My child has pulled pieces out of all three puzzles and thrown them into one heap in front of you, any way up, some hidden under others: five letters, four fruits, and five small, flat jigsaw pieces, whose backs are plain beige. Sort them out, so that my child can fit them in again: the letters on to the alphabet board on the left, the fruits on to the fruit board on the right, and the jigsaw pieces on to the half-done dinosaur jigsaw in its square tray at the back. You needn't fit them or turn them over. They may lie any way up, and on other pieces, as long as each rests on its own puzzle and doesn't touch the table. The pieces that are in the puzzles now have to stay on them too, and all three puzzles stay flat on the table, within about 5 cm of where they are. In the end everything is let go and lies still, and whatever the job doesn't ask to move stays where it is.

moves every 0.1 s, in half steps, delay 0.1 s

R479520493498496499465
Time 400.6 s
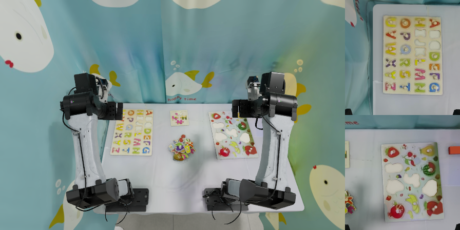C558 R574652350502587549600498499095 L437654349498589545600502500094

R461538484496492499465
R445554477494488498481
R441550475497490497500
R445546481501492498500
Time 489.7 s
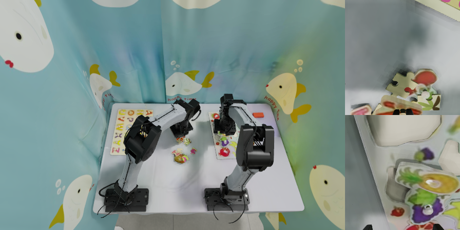C558 R562716351501600496600499497055 L507720353497600494591505541007

R433496468504444501500 L430476544506520496494
R433496468504444501500 L430476544506520496494
R433496468503444503500 L428480543506522496494
R433496468503444503500 L427480540506522496494
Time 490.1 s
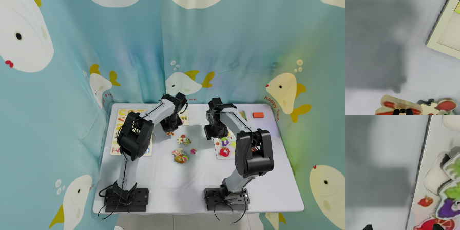C558 R550716345501600497596499529055 L493720362498600495593504536007

R433496466503444503500 L427480540506522496494
R431496466503444503500 L427480540505520498494
R431496466503444503500 L428480543505520498494
R431496466503444503500 L429480545505520498494
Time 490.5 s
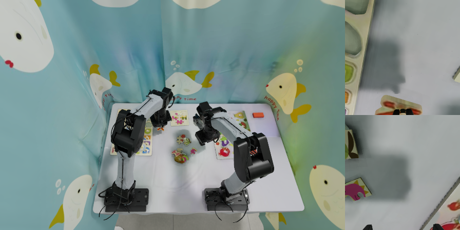C558 R539716339502600498584500555055 L480719369499600495595503531007

R432498464503444503500 L431480548505522498494
R432498464501444503500 L431486548504522499494
R455498476501462503500 L433500540500520500494
R477498488501478503500 L440508534497520501494
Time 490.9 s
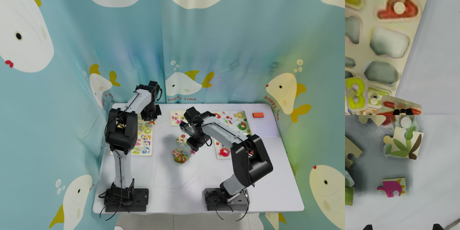C558 R530716334502600498568500574055 L469717377500600499597500526007

R492496497501490503500 L453510526497518501494
R496498499501494503500 L466516518498516499494
L478520514500514500494
L485522514500512500494
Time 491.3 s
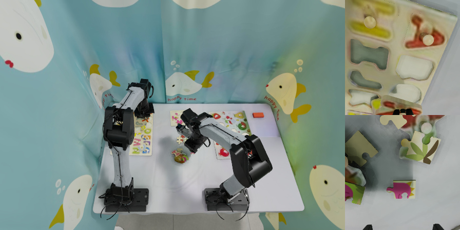C558 R529716334502600498566500575055 L463719379500600497598501521007

L487524513500510500494
L489522513500508500494
L490518511503506499494
L492514510503506499494
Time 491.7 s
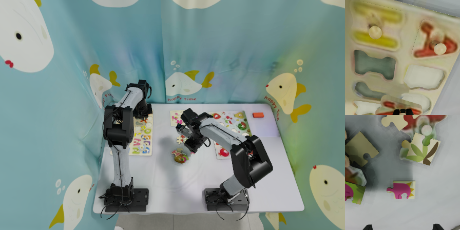C558 R529715334501600499565500576055 L460722380500600496598501519007

L495516509503504499505
L499522504
L500524500
L499522497
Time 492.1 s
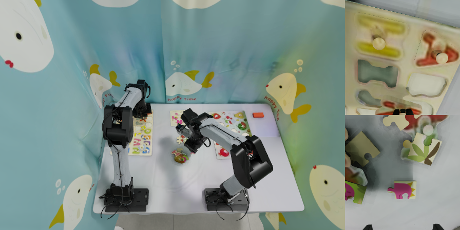C558 R529715334501600499565500576055 L460723381500600498598500518007

L499518497
L501512498
L501512496
L499512496
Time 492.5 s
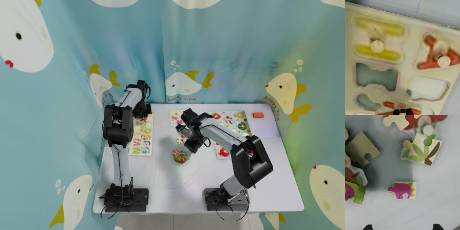C558 R529715334501600499565500576055 L460724382500600499598500518007

L499512496
L499510496
L501508498
hold
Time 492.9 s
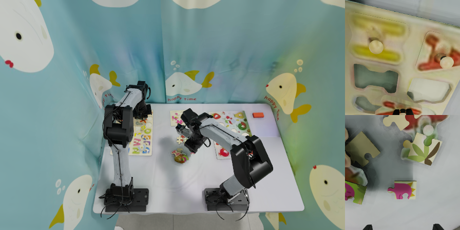C558 R529715334501600499565500576055 L460725381500600498599501517007

hold
hold
hold
R501518498 L500498500500500500514
R501536498 L500498500500500500511
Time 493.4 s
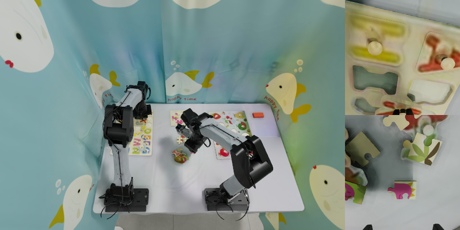C558 R529716333501600499565500576055 L460725381500600498599501517015

R501552496 L500486500500500500507
R497558501 L500476500
R496560505 L499452491
R495560509 L497430484
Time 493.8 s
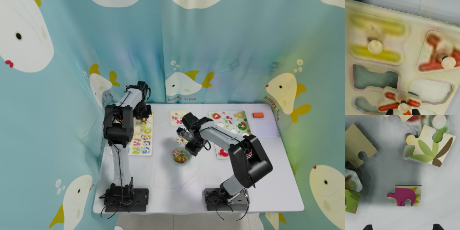C558 R530723332501600499565500576055 L460725380500600496599501517019

R495548509 L498434489
R494538511 L499436497508500501500
R494526511 L500444506511500499500
R495520509 L501454509509500499500
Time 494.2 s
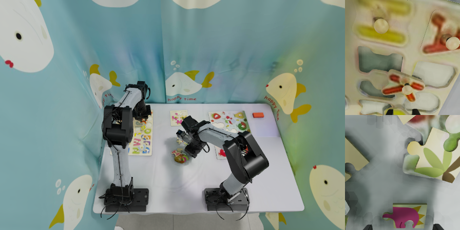C558 R530729333500600500565500576055 L459722378499600494599502517019

R496514505 L501456509509500499500
R500512500 L502456511511500499500
R501512498 L502460511511500499500
R501512498 L501472509506500500500
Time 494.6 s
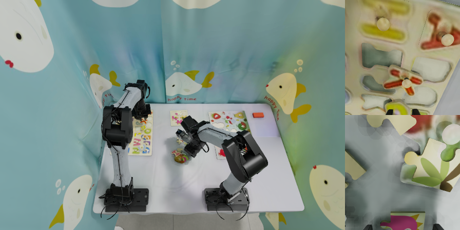C558 R529729334500600501565500576055 L459718378500600496599501517019

R501512498 L501488504
R503510497
R501506498499502497468 L499510496
R501506498499502497468 L501510496
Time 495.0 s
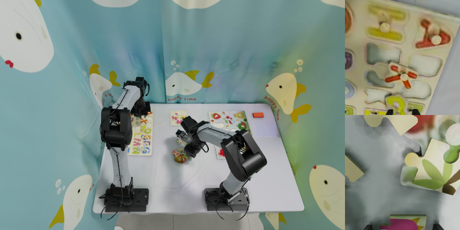C558 R529730333500600500565500576039 L460715379500600498599500517019

R503506499499502497482 L501510498
R503506499499502497486 L501510498
R500496500499500497487 L501508498
R499486502499500497487 L501508498
R499466504 L501508498
R498448506 L501508498
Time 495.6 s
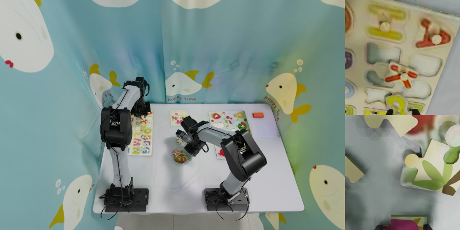C558 R529730333501600499565500576037 L460715379500600498599500517019

R497442508 L501508498
R496444511 L501508498
R499448510 L499508497
R498452512 L499508497
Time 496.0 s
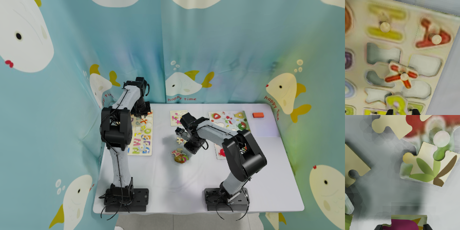C558 R528724335501600498565501576037 L460716379500600498599500517019

R497456514 L499506497
R500458513 L501504498
R500460513
R498462512
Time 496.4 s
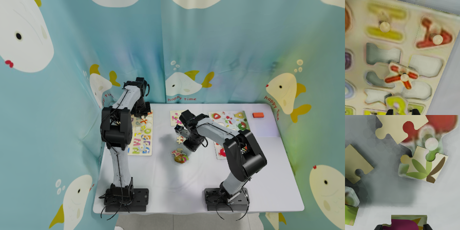C558 R528721336501600498565501576037 L460716379500600498599500517019

R498464512
R499468510
R501474509
R502478505
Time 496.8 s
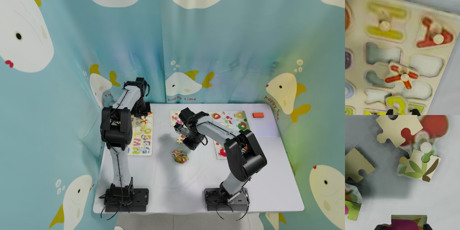C558 R527719337501600498565501576037 L460716379500600497599501517019

R502480505
R502480507
R501480509
R499482508
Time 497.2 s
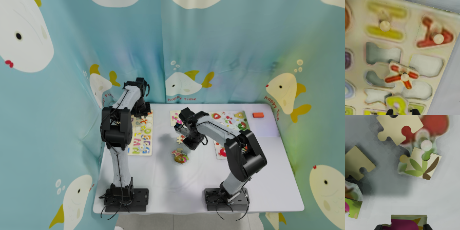C558 R527718337502600497565501576037 L459716379500600497599501517019

R501486504
R501490503
R502494501
hold
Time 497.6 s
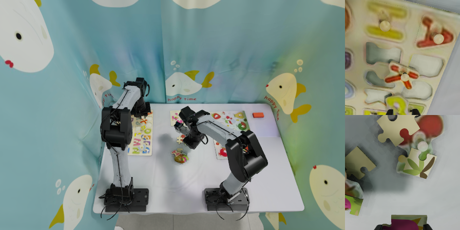C558 R527716337501600499565500576037 L459716379500600497599501517019

hold
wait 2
R493500527
R486500552
R480502576
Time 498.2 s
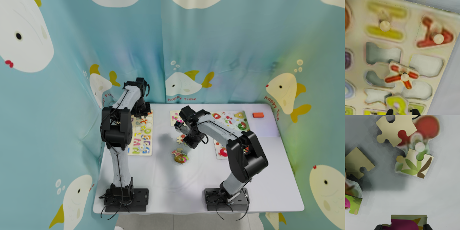C558 R526714341500600501565499576037 L459716379500600497599501517019

R482514576
R485520569493500496490
R485518567493498496490
R485518567493498496490
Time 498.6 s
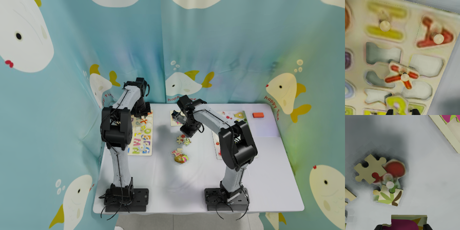C558 R522714357500600502566498575037 L459716379500600497599501517019

R485518567492498497490
R486520565491498497490
R486522565491498497490
R485530561489498496490
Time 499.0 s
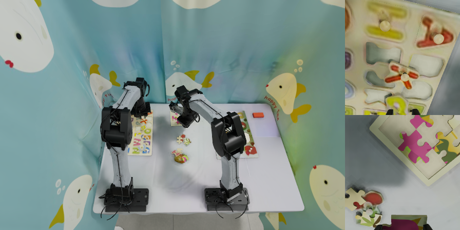C558 R519714369499600503566498575037 L459716379500600497599501517019

R486536559489498496490
R491558545489500496490
R493576533489500496490
R499578510489500496505
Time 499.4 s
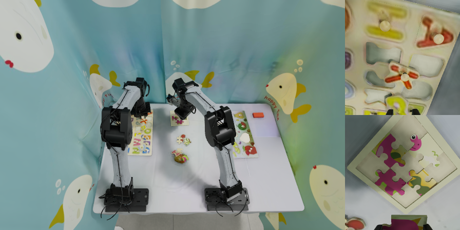C558 R517718379500600503566498575037 L459716379500600497599501517019

R499568504491498497500
R497550501
R497542501
R498542499
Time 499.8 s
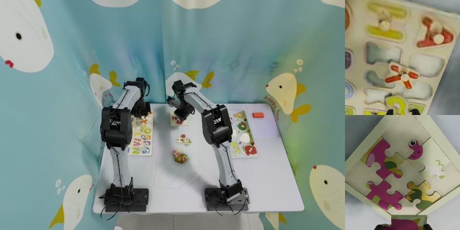C558 R517722380500600501565499576037 L459716379500600497599501517019

R499540497494500498500
R499540496492500497514 L517500481498512495533
R499540496492500497511 L537500460494524492533
R499526496494500498506 L553496444494534487519
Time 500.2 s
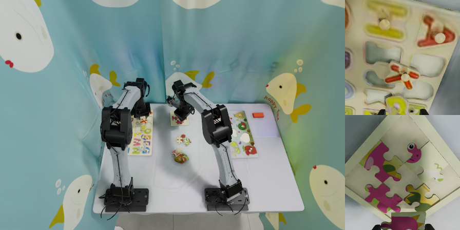C558 R517724380501600500565499576048 L461720374500600492599501512051

R499506497 L566480444497542484500
R500480494 L569464452503544480500
R503462491 L569458454506542477500
R505450487 L568462449504542476500
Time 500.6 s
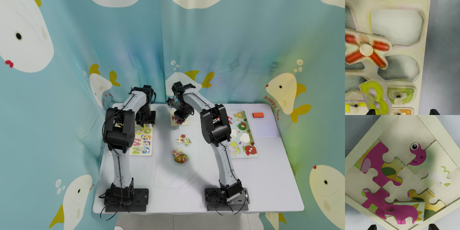C558 R517725380502600498565500576047 L469720366503599487600496494051

R505436485 L569468448502542475500
R527436476504508501500 L571470448500542475500
R552440465506518502500 L569470446501542473500
R573450453504526501500 L569470446502542471500
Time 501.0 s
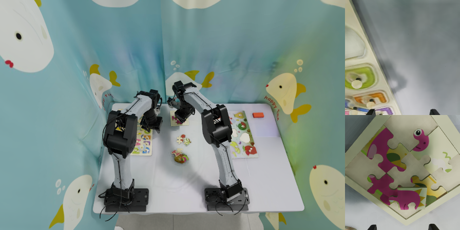C558 R522719375502600496567501574047 L480720355508598481595486472051

R581464456504530501500 L570468444502542471500
R574474462506530502500 L572468444504542470500
R570478463508530503500 L572470444504540470500
R544480477508522503500 L553470463505528474500
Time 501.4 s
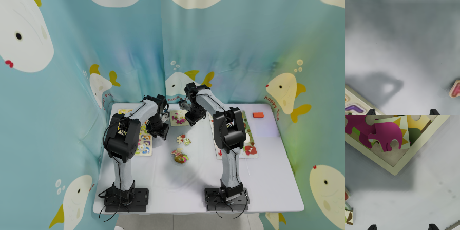C558 R535717368503600495576501565047 L488720346513596476587478456051

R538478481508520503500 L550470471505526474500
R535480485508520503500 L547472474505524474500
R538484475506520502500 L547472468505524474500
R528482480506516502500 L541472474505518479500
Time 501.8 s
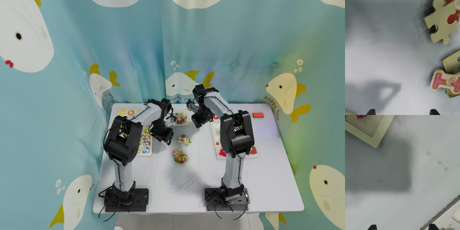C558 R542716364502600496582501557047 L494719341517595473579471446051

R515482493508512503500 L537470479505516479500
R503486499506506502500 L533472484507514479500
R499488497506504502500 L533472484505514480500
R497488497 L533472484505514480500
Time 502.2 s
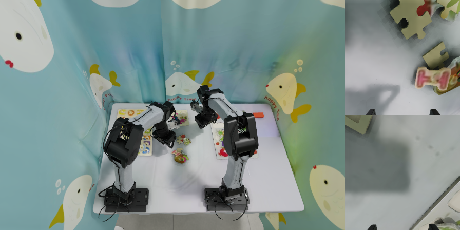C558 R544715364502600497583500556047 L496719338519594472575468442051

R497488497 L532472486505512480500
R497488497 L528472486506510483500
R497490497 L529472484506510483500
R499492497 L527472488506510483500
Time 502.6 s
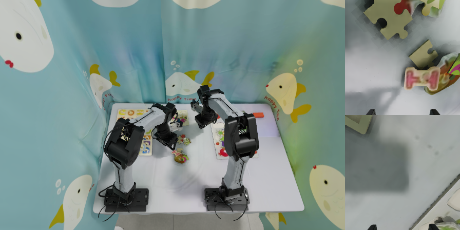C558 R544714364501600498584500555047 L499719336520594471571466438051

L523472493505508485500
L518472496505506485500
L516474497505504487500
L516474497505504487500
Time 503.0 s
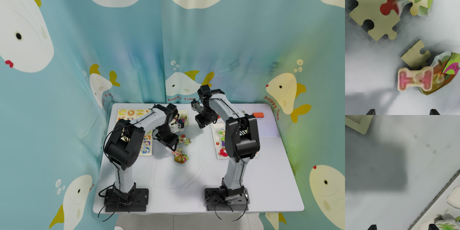C558 R544714364501600499584500554047 L500719335521593471569465437051

L515474499505502487500
L513476498504502489500
L509484499503502492500
L505496498
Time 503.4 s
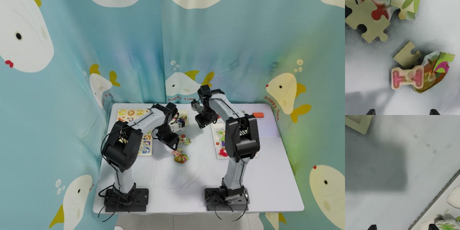C558 R544714364501600499584500554047 L502715335526593473566463435051

hold
hold
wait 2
L502516494
L506532489
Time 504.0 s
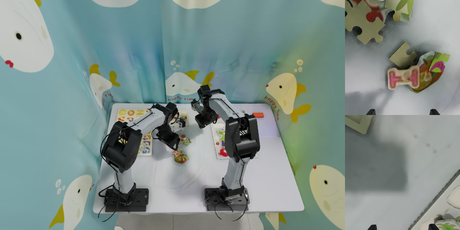C558 R544714364501600499584500554047 L502716334526593473565462434051

L510544484
L513546487
L515548493
L516550495500494500500
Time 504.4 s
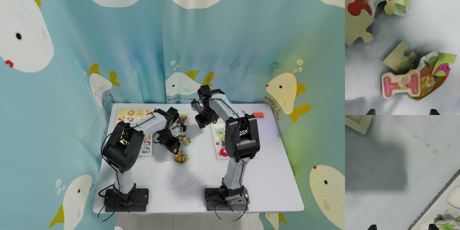C558 R544714364501600499584500554047 L503722330526593473564463433051

L515546499497494501500
L513542500497494501500
L508532503497494503500
L506524502497494503500
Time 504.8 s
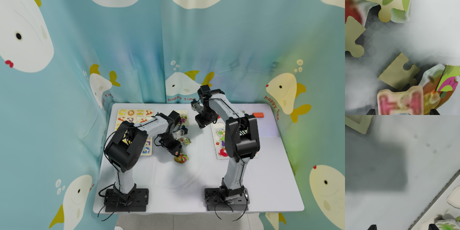C558 R544714364501600499584500554047 L505726330526593473564463433051

L504518501497494503500
L500516500497494503500
L498514499495496502500
L499514497494496504500
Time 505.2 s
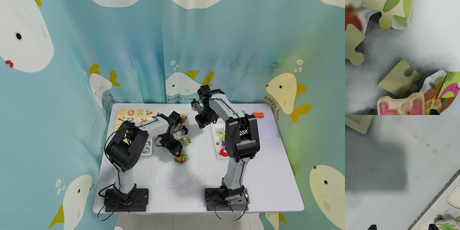C558 R544714364501600499584500554047 L506727330527593474565463433051

L498512499495496502500
L498510499497496503500
L499512497497498503473
L497512497497498503473
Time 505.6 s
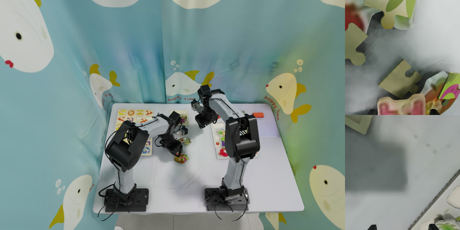C558 R544714364501600499584500554047 L506727330527593474566463435040

L499510497497500503485
L497510497497500501487
L496500501497500501487
L496490505497500501487
L494470506
L494452504
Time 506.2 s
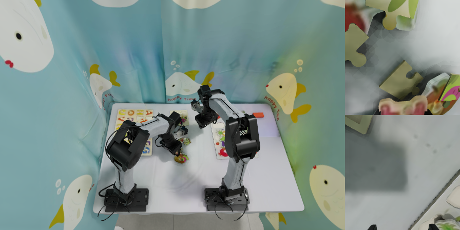C558 R544714364501600499584500554047 L506727330526593473566462435039

L483434513
L471424524
L474434521
L482448511505504498490
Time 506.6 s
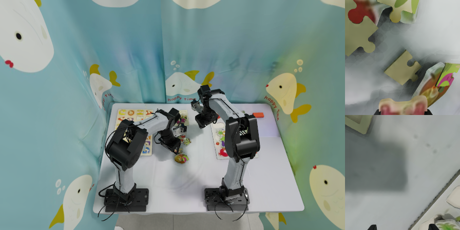C558 R544714364501600499584500554047 L503721333525592471568461438039

L491462501505506498490
L495470502505506498490
L500470506508504496490
L501470509510504497490
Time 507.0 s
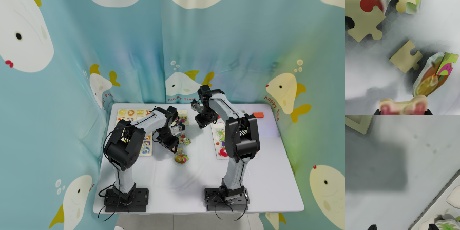C558 R544714364501600499584500554047 L502720332524592469568461438039

L501474509510504497490
L502482507507502498490
L499494504
L497502501
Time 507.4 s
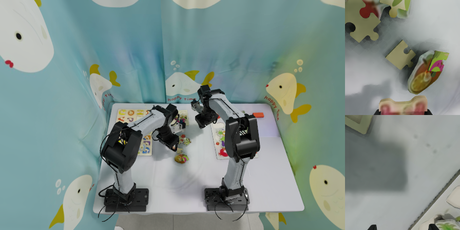C558 R544714364501600499584500554047 L502716333526592472566462435039

L497504501
L497504501
hold
hold
